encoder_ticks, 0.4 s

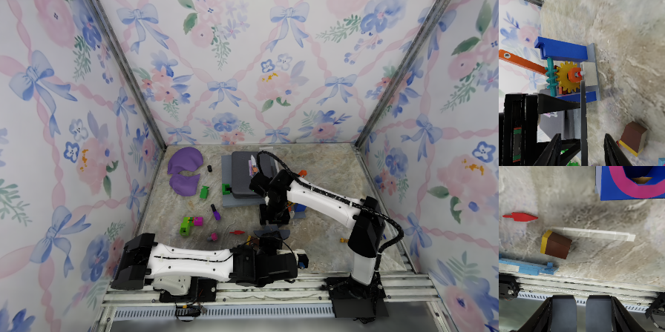R joints 53 111 99 -79 -9 50, 193 1 150, -15 9 -98, 5 -99 -10, 55. L joints -89 76 54 -33 -44 31, 124 -10 191, 70 -40 -59, -62 6 -78, 40. Camera -116 85 900, 62 -1 -78, -1 -100 0
2653,3306,3177,1146,1943,2615,55,1033,2912,2663,1674,1543,2398,40

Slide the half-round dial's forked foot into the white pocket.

2653,3306,3177,1146,1943,2615,43,1033,2909,2663,1674,1543,2398,36
